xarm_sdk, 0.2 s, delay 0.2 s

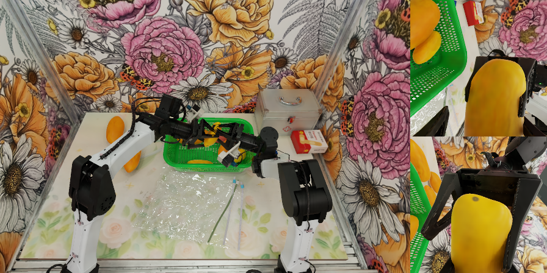R 436 -99 241, 33 94 11, -12 -8 99, 43. L 413 -80 228, 0 -90 -43, -21 -42 88, 72. Camera -136 -47 878, 65 -2 -76, -1 -100 1
right.set_servo_cartesian([436.5, -99.2, 241.0, 83.4, 5.2, 160.0])
right.set_gripper_position(381)
left.set_servo_cartesian([412.8, -79.6, 227.8, 115.8, -10.9, -5.4])
left.set_gripper_position(637)

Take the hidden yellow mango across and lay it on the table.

right.set_servo_cartesian([414.1, -119.7, 220.6, 88.9, 0.3, 158.1])
right.set_gripper_position(0)
left.set_servo_cartesian([412.4, -50.1, 233.5, 119.2, -15.8, -7.8])
left.set_gripper_position(636)
